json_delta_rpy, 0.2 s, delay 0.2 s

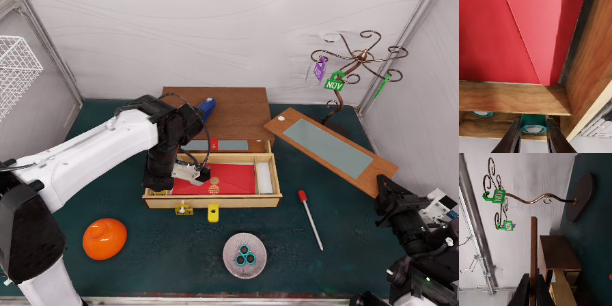R 266 -365 218, 99 8 -8, -7 -6 -100, 6. L 295 160 144, 4 27 -96, -100 -2 -5, 25. Camera -20 -4 688, 61 -3 -79, 0 -100 3

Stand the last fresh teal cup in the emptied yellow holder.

{"right": {"grip": 0.00}, "left": {"position": {"x": -0.4, "y": 0.2, "z": -3.4}, "rotation": {"roll": 0.4, "pitch": 0.3, "yaw": 0.1}, "grip": 0.15}}
